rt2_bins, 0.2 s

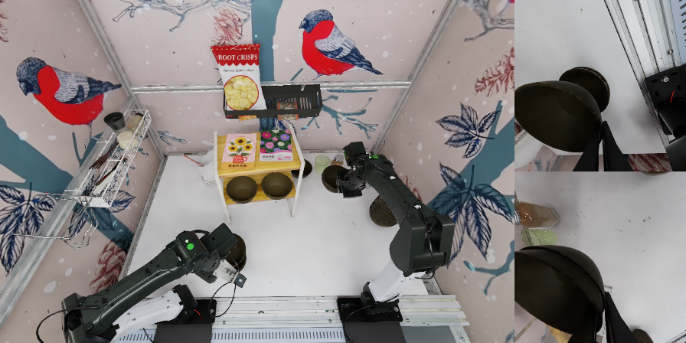R 378 -266 177, 30 2 -95, -95 -9 -30, 8. L 113 189 141, 18 -9 -98, -84 50 -20, 4. Camera -119 51 897, 64 1 -77, -1 -100 -2

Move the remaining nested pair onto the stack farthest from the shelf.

0 114 94 155 129 117 102 255 128 129 126 129 129 128 255
